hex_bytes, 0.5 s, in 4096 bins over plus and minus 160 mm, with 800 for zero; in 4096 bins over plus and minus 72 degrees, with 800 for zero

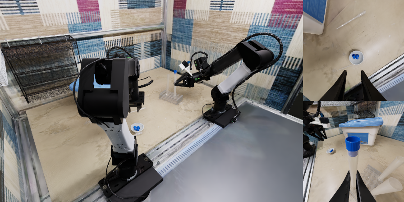R 144 428 850, -95 25 -16, -14 12 98, 13. L -82 434 596, -1 96 26, 100 1 0, 33. Camera 564, 0 54 84, 100 0 0

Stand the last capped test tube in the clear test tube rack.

71A8218488017E7814FFF800800800800800800A2E
